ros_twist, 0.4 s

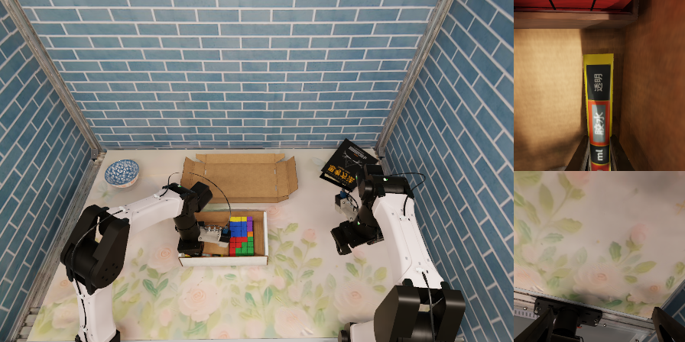R 230 -326 169, -1 0 -100, 34 -94 0, 88. L 274 109 26, -21 -11 -97, -98 -1 21, 19. Camera -119 -62 895, 64 -1 -77, -1 -100 0

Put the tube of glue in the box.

right_twist: {linear: {x: 0.000, y: 0.000, z: 0.000}, angular: {x: 0.00, y: 0.00, z: 0.00}}
right_gripper: {position: 0.087}
left_twist: {linear: {x: 0.006, y: -0.036, z: 0.007}, angular: {x: -0.03, y: 0.00, z: 0.01}}
left_gripper: {position: 0.015}
